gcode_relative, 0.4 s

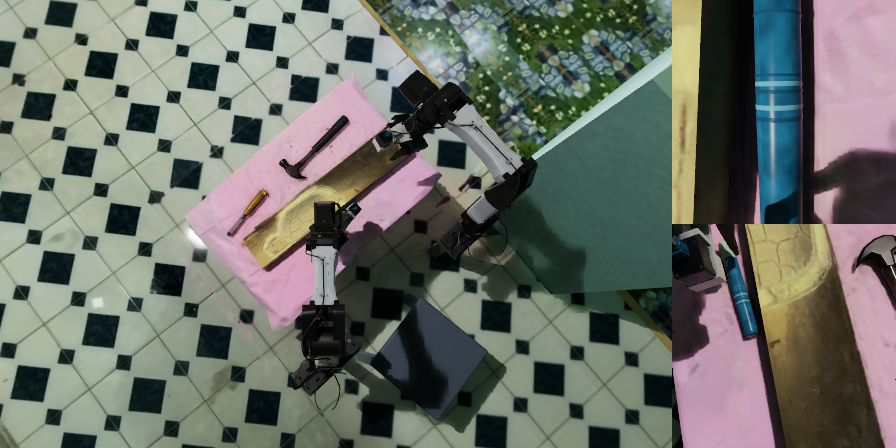R 304 -199 260, 16 58 -80, 97 -25 1, 46. L 278 28 48, 18 -31 -94, -98 -3 -18, 34. Camera 77 201 1420, 15 -14 -98, -67 -74 0

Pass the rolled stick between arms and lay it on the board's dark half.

T1 G91 G1 X0.4 Y0.0 Z0.6 A0.0 B0.0 C0.0 S46.3
T2 G91 G1 X3.2 Y-2.0 Z-13.2 A0.2 B-0.3 C-0.1 S34.0
